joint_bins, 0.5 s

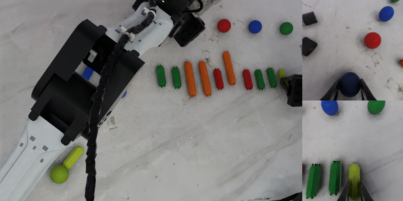R joints -22 84 29 2 -15 -17, 318 -384 19, 63 3 -78, 2 -100 -2, 16. L joints -41 145 116 -15 14 13, 463 -152 25, 36 -64 -68, -86 -51 2, 33. Camera 3 201 728, 34 -30 -89, -11 -95 27

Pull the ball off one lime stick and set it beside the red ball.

127 128 129 126 128 129 0 128 129 129 127 128 128 0
